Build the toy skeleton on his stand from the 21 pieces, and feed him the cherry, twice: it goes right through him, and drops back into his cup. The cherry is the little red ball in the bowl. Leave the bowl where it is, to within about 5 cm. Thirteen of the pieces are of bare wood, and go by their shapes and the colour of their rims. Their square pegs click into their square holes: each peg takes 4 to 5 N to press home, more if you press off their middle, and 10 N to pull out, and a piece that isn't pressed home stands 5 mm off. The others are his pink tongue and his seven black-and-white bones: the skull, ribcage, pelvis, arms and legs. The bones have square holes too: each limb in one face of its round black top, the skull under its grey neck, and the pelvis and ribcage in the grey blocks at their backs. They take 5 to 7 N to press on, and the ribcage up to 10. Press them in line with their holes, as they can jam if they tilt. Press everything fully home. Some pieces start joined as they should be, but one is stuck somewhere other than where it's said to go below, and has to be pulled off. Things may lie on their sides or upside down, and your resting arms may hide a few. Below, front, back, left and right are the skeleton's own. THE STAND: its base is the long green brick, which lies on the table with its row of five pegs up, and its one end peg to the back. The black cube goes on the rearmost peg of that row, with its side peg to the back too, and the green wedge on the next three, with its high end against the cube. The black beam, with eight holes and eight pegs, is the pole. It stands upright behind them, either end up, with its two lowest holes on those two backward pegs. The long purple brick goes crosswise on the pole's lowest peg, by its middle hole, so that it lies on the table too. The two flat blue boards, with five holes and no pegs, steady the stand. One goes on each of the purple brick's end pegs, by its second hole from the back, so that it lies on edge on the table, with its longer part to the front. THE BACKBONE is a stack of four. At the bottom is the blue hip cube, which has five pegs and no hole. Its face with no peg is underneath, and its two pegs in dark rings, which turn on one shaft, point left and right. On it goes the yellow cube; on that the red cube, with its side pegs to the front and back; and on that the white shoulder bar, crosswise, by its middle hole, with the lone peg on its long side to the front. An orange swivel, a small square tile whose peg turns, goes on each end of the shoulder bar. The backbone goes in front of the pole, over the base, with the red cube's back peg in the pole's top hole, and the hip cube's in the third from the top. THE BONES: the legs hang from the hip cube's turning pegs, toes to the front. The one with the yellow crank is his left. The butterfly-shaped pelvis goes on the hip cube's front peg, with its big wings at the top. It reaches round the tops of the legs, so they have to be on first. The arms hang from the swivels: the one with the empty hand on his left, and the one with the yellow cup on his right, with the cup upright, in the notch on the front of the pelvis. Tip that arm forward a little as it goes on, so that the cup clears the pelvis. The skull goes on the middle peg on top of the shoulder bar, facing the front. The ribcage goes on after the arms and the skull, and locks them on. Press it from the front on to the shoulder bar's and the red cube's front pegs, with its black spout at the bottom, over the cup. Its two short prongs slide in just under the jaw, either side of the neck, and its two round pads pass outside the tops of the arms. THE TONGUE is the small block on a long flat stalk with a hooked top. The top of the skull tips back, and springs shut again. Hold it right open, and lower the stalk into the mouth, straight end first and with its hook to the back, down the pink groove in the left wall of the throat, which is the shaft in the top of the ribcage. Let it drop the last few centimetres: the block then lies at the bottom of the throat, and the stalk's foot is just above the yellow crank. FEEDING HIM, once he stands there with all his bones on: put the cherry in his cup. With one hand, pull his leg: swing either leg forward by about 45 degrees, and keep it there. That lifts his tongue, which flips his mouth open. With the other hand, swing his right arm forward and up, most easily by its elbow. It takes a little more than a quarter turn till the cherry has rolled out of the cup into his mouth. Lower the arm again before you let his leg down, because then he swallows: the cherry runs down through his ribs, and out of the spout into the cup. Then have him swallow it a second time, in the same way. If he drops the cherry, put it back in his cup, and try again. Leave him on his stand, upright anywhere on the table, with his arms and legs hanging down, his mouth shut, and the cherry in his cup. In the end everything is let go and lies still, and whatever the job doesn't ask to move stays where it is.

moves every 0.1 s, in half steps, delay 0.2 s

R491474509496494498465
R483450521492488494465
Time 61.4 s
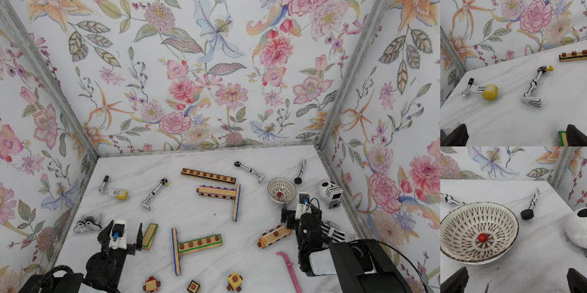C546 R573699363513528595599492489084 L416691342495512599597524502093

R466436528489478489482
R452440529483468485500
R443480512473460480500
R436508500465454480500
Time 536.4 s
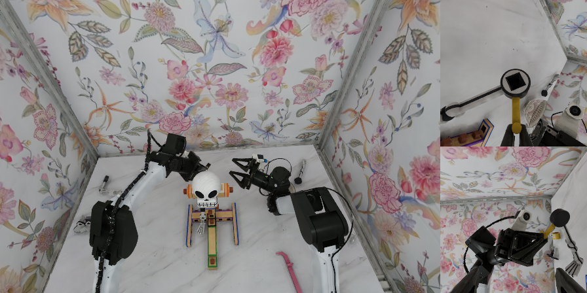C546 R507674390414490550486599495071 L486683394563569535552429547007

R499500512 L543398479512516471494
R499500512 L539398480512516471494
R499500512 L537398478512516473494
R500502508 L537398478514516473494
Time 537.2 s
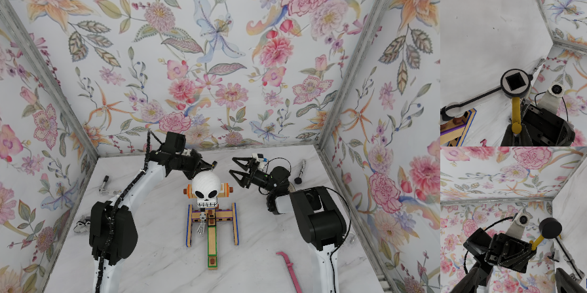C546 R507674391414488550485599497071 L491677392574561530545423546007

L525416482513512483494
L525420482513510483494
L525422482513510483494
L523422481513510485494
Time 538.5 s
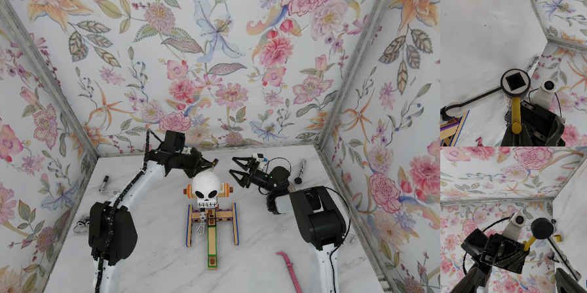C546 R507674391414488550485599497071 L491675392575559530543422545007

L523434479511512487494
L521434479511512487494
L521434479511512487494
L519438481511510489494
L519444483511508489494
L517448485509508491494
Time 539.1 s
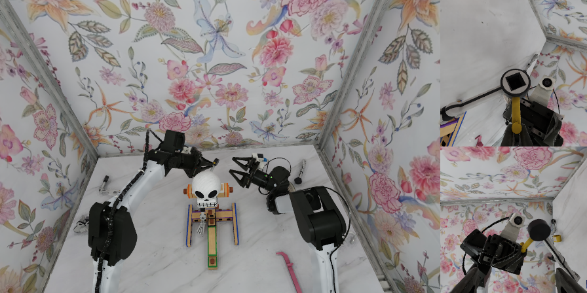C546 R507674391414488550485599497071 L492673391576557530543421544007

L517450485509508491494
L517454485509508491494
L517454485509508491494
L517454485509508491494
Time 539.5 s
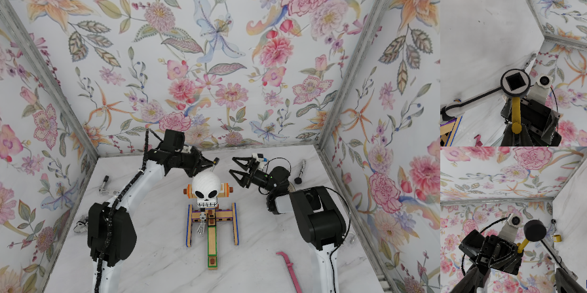C546 R507674391414488550485599497071 L492672391577557530542420543007

L517454485509508491494
L515454485509508491494
L513460489506506492494
L508474493504504494494
L504492496
L504496498
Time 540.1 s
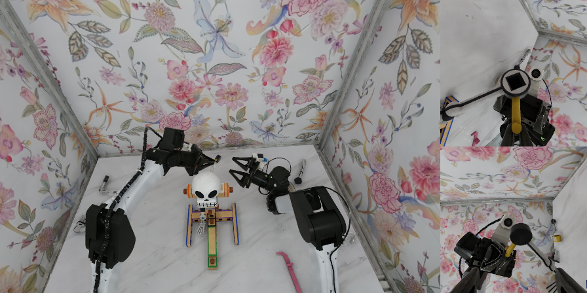C546 R507674391414488550485599497071 L494667390579554530541418539007

L504496498
L504496498
L504496498
L504496498
L504496498
L504496498
L502498498
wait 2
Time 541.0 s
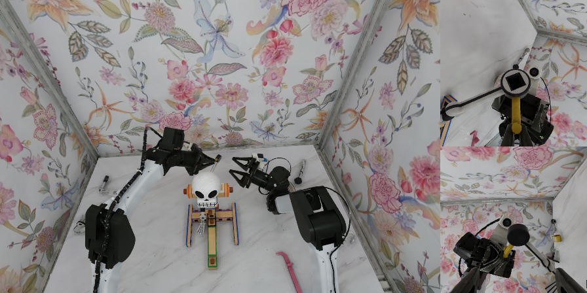C546 R507674391414488550485599497071 L494666390580553530541417539007

hold
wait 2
R483498509500500502500
R467498518
R458496525
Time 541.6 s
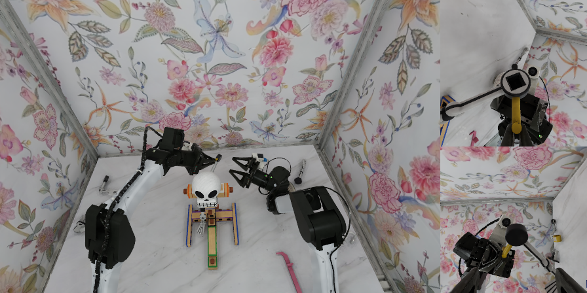C546 R507674392415488550484599497071 L494666390580552530540417539007

R451500521496500502500
R461504514
R471508514494502500500
R477510515492502500500
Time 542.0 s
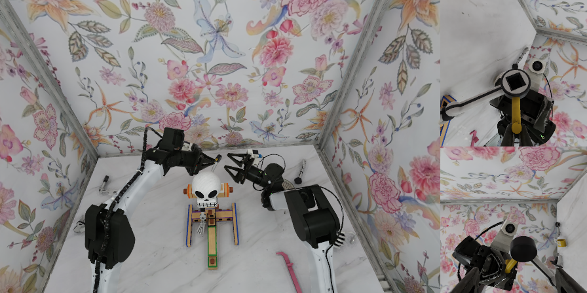C546 R500671395415485550483598500071 L494666390580553529540417539007

R477510515494502500500
R475510510494500500500
R477510509494500498500
R480508507494500498500
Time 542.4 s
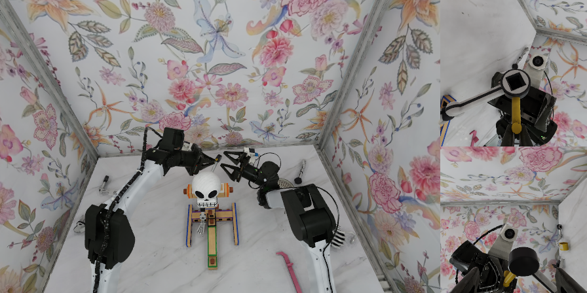C546 R498671397415485551482598500071 L494666390580553529540417539007

R480506507
R480508507
R484510505
R488512501
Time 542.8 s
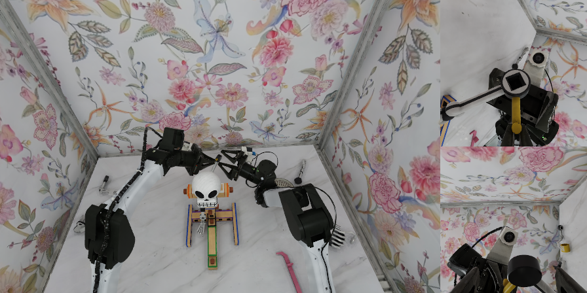C546 R496670399415485551482598499071 L494666390580553529540417539007

R492512500
R492510500
R492510500
R492510500
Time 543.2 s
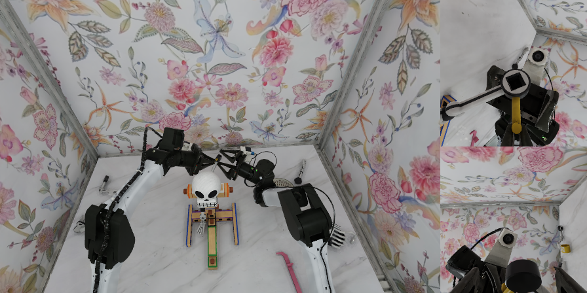C546 R495671399416485551482598498071 L494666390580553529540417539007

R492508500
R492508498
R492506498
R494506498
R494506498
R494504498
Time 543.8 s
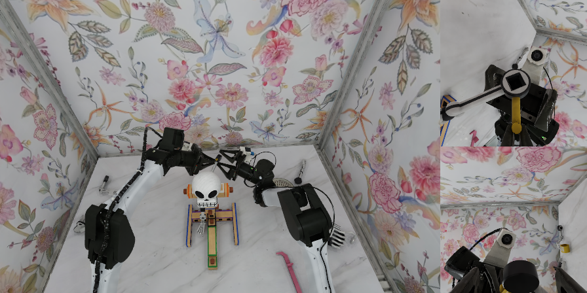C546 R495672399415486551482598497071 L494666390580553529540417539007

R494504498
R496504498
R494504498
R494504498
R494504498
R494504498
R494504498
R496504498
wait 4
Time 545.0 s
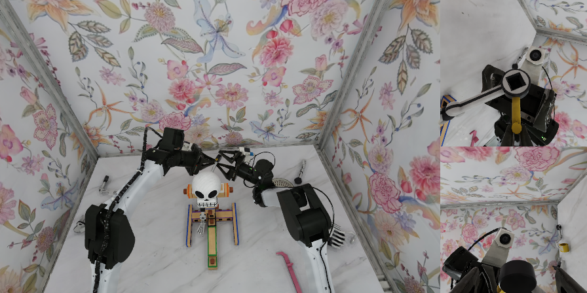C546 R494672399415487551483598497071 L494666390580553529540417539007

R500500500500500500460
R500500500500500500460
R500500500500500500460
R500500500500500500468
R500500500500500500470
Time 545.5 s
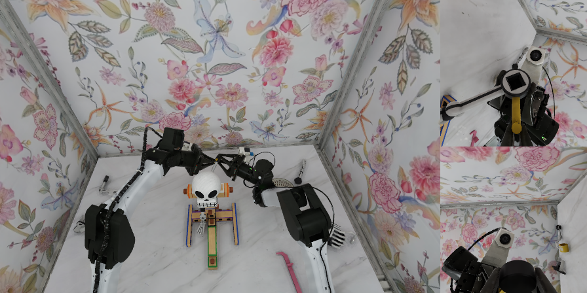C546 R494672399415487551483598497032 L494666390580553529540417539007

R500500500500500500470
R500500500500500500470
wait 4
R496494502511500491490 L500500500500500500516
R490490503523502479490 L500500500500500500516
R490484503532502470490 L478486493500500500513
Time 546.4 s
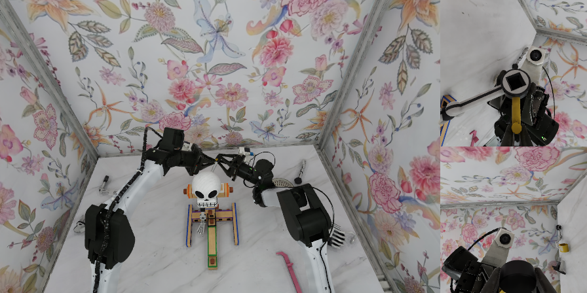C546 R494672399415487551483599498031 L494666390580553529540417539009

R492474500538500466490 L457472483
R497464492542498465490 L437462476504502494500
R503448486546496465490 L423458477509502491500
R511430479550494465490 L431478484517506483478
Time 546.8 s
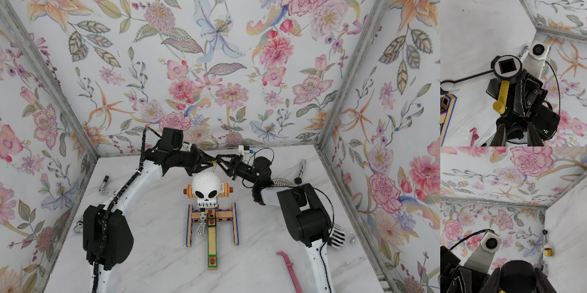C546 R493677401414496552502599511031 L490662386581551529539416538022

R518422473552492465490 L450496495526510476478
R526426466552490465490 L471514490532516474493
R536440462550488465490 L481512487536518472500
R547456453546486465490 L484502475542518473500
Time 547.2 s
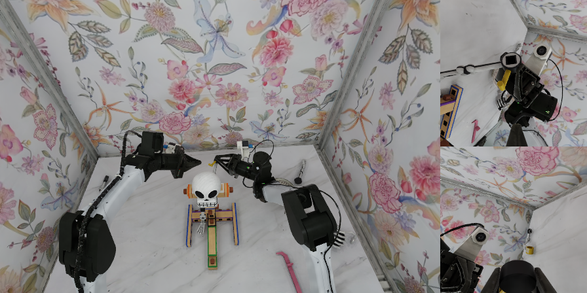C546 R494670398412500548518592534031 L481664383587540530531410532000

R554470441542484465490 L482488465546518471500
R555478423538480466490 L481484451548520473500
R556478411540476468490 L482484443548520475500
R541478428529480478490 L486482463539514482500
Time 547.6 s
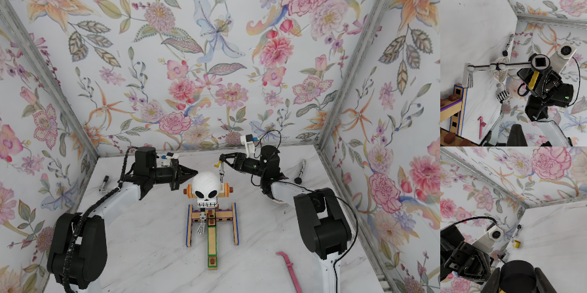C546 R501668394411506545530581550031 L478669376592526528522404518000

R537482422527478484490 L488484461535514486500
R535490414525476486490 L489488455535512488500
R538496404521474487490 L485500445531512490500
R534488398521472491490 L486506437529512490500
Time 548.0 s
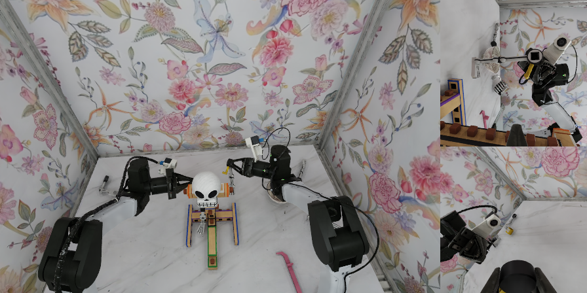C546 R507667384408510538534569564031 L477669367596514523514401502000

R527486391520470495490 L488506435529512492500
R521492383516468499490 L490506431529512492500
R507498382510466503490 L494502437528510494500
R495500385504464506490 L497500446526510494500
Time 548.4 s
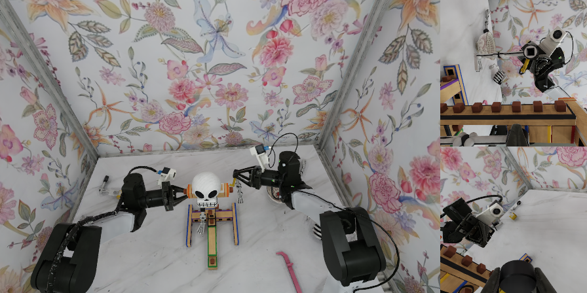C546 R511666371405511529529561574031 L475672355598508517510401491000

R487502389499464510490 L499502454522508495500
R476502400493464510490 L506500466518504495500
R465498412491466511490 L511500479514502497500
R463490426491468511490 L513500491510500499500
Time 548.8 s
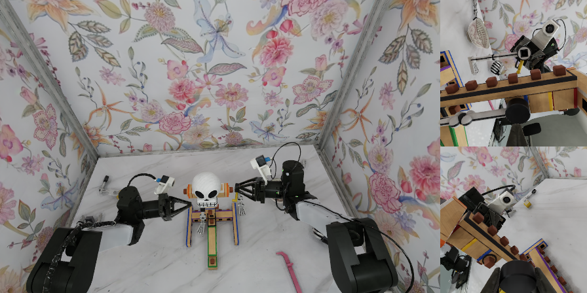C546 R509669357401509514517561577031 L475672346599503512506402480000

R476490442491476509490 L510502497
R481492453490480507490 L506506502
R484498461488484505490 L500508506
R488502463488486503490 L500510506
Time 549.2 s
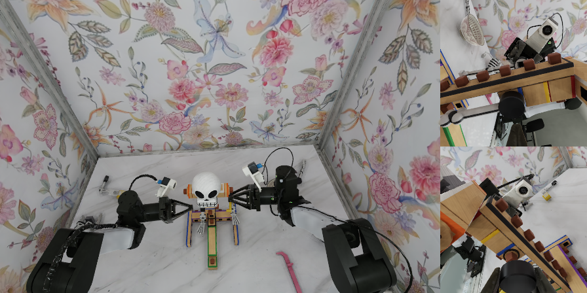C546 R505668352400506505508562578031 L476671344599502511505403476000

R490512469488488503490 L500510506
R494518476488492501490 L500510506
R493524478488492501490 L500510506
R493526480488494501490 L500510506
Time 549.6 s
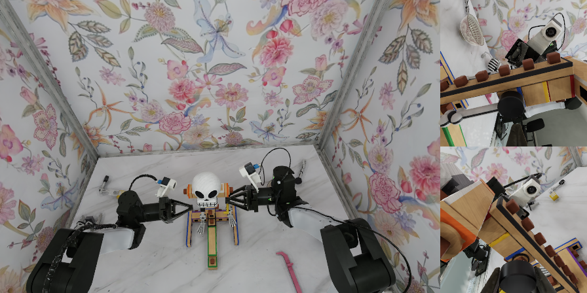C546 R502667350400505502504562578031 L476671344599502511505403476000

R493528480490494501490 L500508506
R495524482490494501490 L500508506
R499516484490496499490 L500508506
R501512486490496499490 L500508506
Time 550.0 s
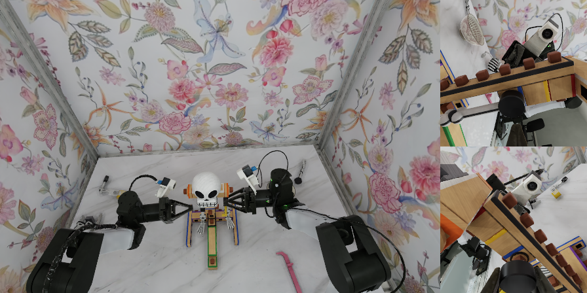C546 R501670349400504500503563577031 L476671344599502511505403476000

R503510484492496500490 L500508506
R503510484492496500490 L502508506
R503510484490496499490 L502508506
R503510484490496499490 L500508506
R503510484492498500490 L500508506
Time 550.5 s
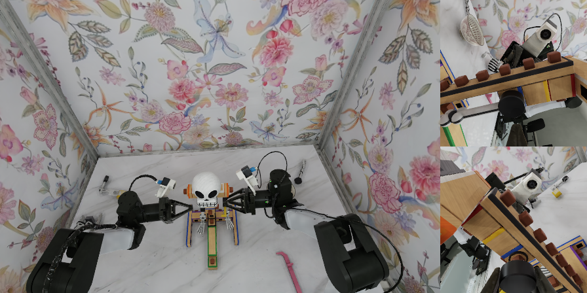C546 R500670349400504500503563577031 L476671344599502511505403475000

R503510484492496500490 L500508504
R503510484490496499490 L500508504
R503510484490496499490 L500508506
R503510484492496500490 L500506506
R503510484492496500490 L500506506
R503510484492496500490 L500506506
R503512480488496499490 L500506506
R504516474484494499490 L500506506
R504516472484494501490 L500506506
R502514472484494501490 L500506504
R502508474488494501490 L500506504
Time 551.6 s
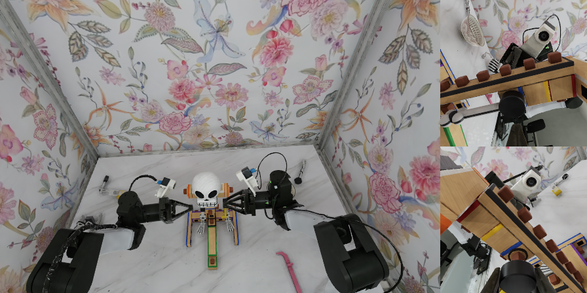C546 R501672348400505500503566575031 L476672344599502512505403475000

R501504480490494501490 L500506502
R502496492498496502490 L500506502
R502490502504498500490 L500506502
R502490500 L500506502
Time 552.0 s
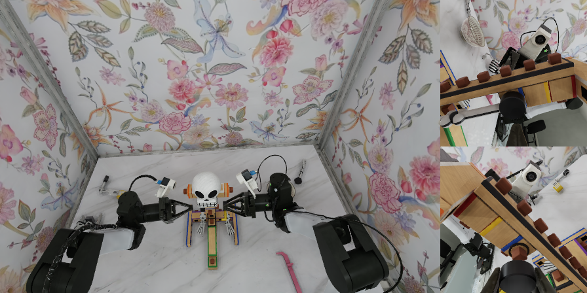C546 R501673347400504500503568574031 L476672344599502512505403475000

R502492500 L500506502
R502492500 L500506502
R502490500 L500506502
R502490500 L500506502
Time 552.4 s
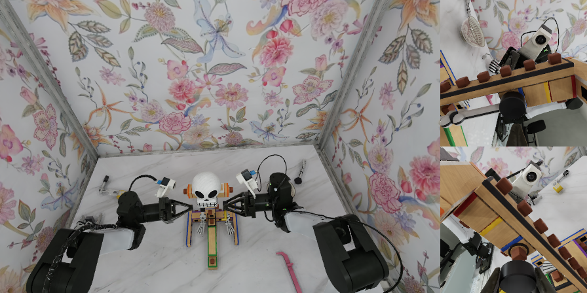C546 R501673347400505499503567575031 L476672344599502512505403475000

R502490500
R502490500
R502490500
R502490500
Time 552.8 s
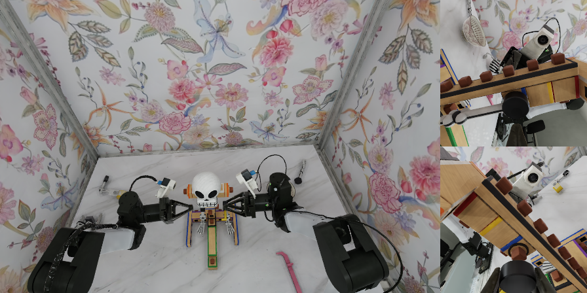C546 R501673347400505499503566575031 L476672344599502512505403476000

R502490498
R502492498
R502494496
R502494496
R502492496
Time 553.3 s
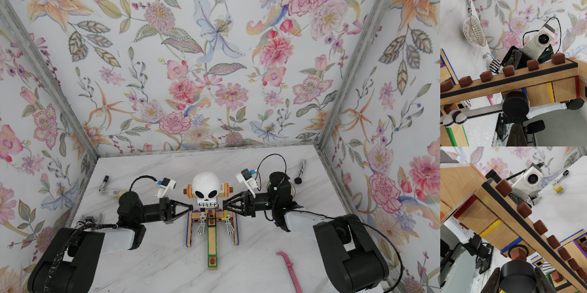C546 R500673347400505499503567574031 L476672345599502512505403476000

R502492496
R502492496
R502492496
R500492496
R500492496
R500492498
R502492498
R498498498504498502490 L508498500
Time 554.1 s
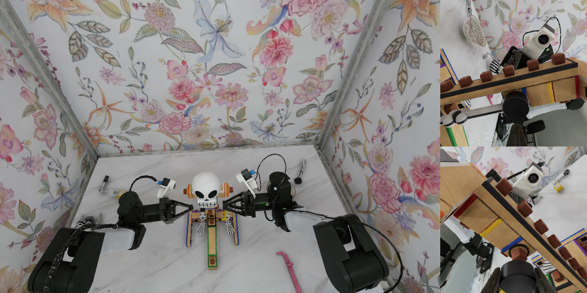C546 R500672347400505499502567574031 L476672345599502512505403476000

R494504498506498502490 L516498501
R490506499508498502490 L522498501
R488512499508498500490 L524498503
R488516499506498500490 L518496507
R490516499 L515494509
R494512502 L517494509
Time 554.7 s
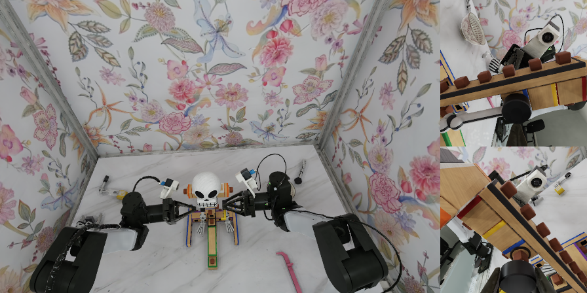C546 R500672347400504498501564577031 L480673344599503511505403476000

R496510502 L518496507
R496510502 L514498505
R494510500 L508498506
R496510500 L504498506
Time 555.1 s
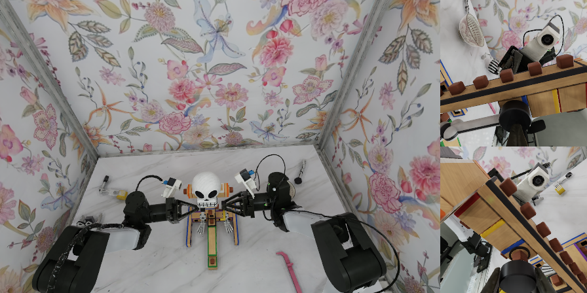C546 R499673347400504498501564577031 L482673344599502512505403476000

R496510500 L504498504
R496508502 L504498504
R498508500 L504498504
R496510500 L504498502
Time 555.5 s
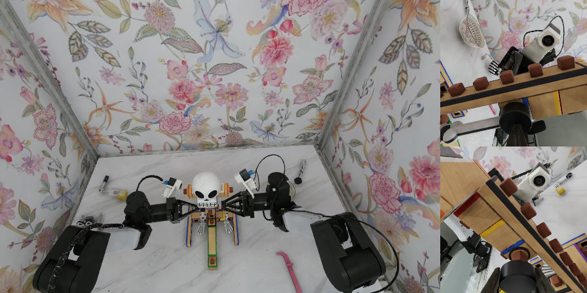C546 R499673347400504498500563578031 L482673345599502512505403476000

R496508500 L504498502
R498510500 L504498502
R498510500 L502498502
R498510500 L504498502
R498510502 L502498502
R498510500 L502498502
R498508500 L502498502
R498506500 L502498502
R498506500 L502498502
